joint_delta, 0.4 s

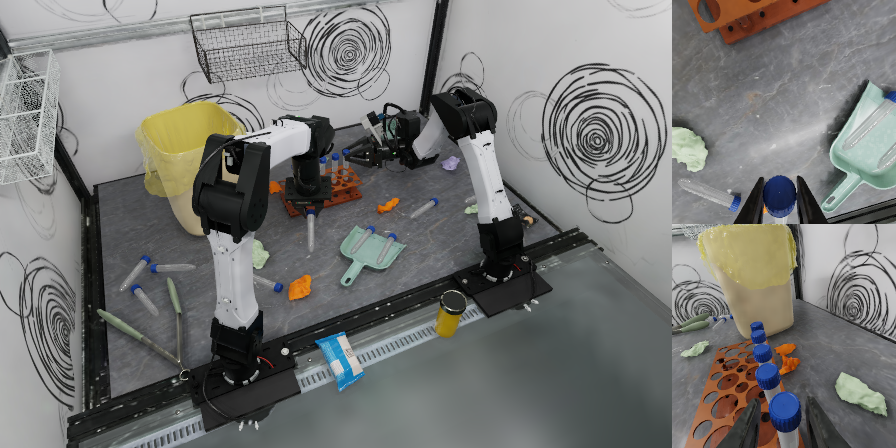R joints 0 133 67 56 -73 -1, 473 -141 96, 28 96 -5, 95 -28 -16, 31. L joints -44 103 84 -62 -2 -22, 264 55 117, 13 -7 -99, -39 -92 2, 20. Camera -439 297 792, 66 -29 -69, -40 -92 0

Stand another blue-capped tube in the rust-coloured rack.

R479363471332514489499 L524444463639439527486
